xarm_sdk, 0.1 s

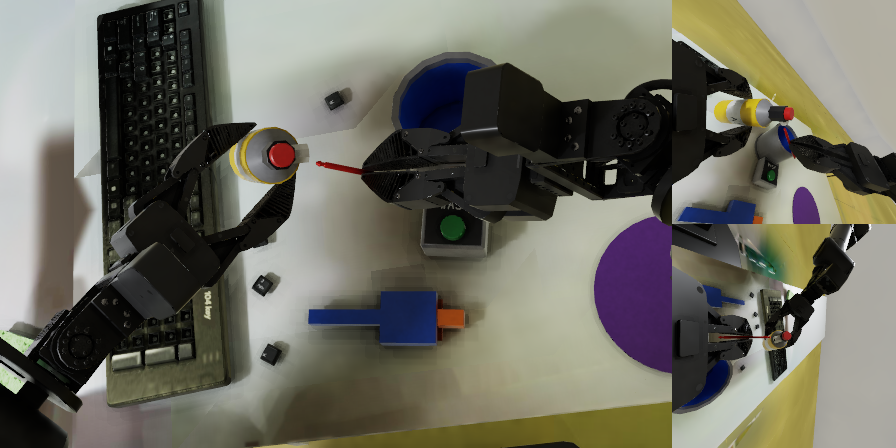R 387 -127 173, 27 83 -49, 96 -25 10, 4. L 435 -26 145, 71 -61 -35, -68 -48 -55, 50. Camera 117 -222 849, 31 18 -93, -9 -97 -22
right.set_servo_cartesian([387.1, -126.9, 173.3, 168.3, -60.2, 85.5])
right.set_gripper_position(37)
left.set_servo_cartesian([435.4, -26.1, 144.9, -122.6, -49.3, -104.9])
left.set_gripper_position(462)

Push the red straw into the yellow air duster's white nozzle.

right.set_servo_cartesian([388.9, -125.2, 176.5, 167.8, -60.4, 86.1])
right.set_gripper_position(0)
left.set_servo_cartesian([436.9, -26.7, 146.6, -122.2, -49.4, -105.0])
left.set_gripper_position(70)
